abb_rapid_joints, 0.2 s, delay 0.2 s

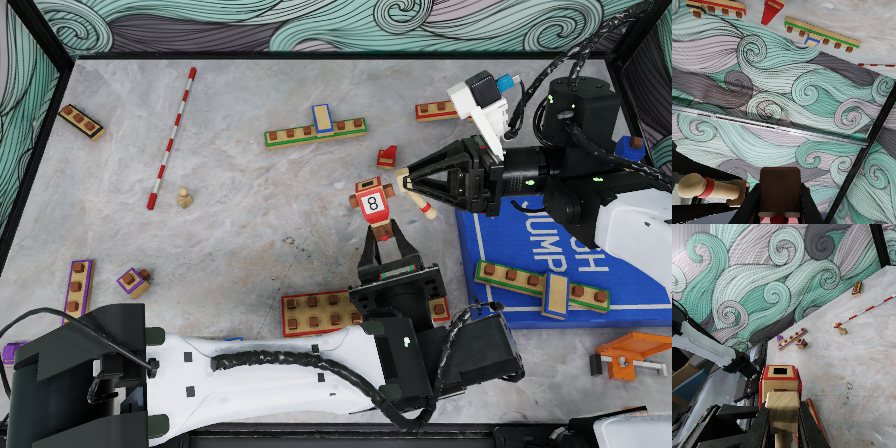R joints 11 88 51 7 -79 7, 296 -82 250, -1 100 -9, 82 -4 -57, 21. L joints -77 112 78 -29 -82 101, 246 -50 201, 98 14 -13, -17 94 -28, 26. Camera -3 7 717, 45 0 -89, 0 -100 0
T_ROB_R: MoveAbsJ [10.9,87.6,50.6,6.9,-79.2,6.6], vmax, fine, tool0;
T_ROB_R: g_MoveTo 20.6;
T_ROB_L: MoveAbsJ [-76.8,111.9,77.9,-29.3,-81.6,100.8], vmax, fine, tool0;
T_ROB_L: g_MoveTo 26.2;

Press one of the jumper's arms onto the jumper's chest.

T_ROB_R: MoveAbsJ [11.7,87.4,48.9,9.5,-78.9,8.8], vmax, fine, tool0;
T_ROB_R: g_MoveTo 8.0;
T_ROB_L: MoveAbsJ [-76.9,111.6,78.0,-29.5,-81.5,100.6], vmax, fine, tool0;
T_ROB_L: g_MoveTo 12.6;
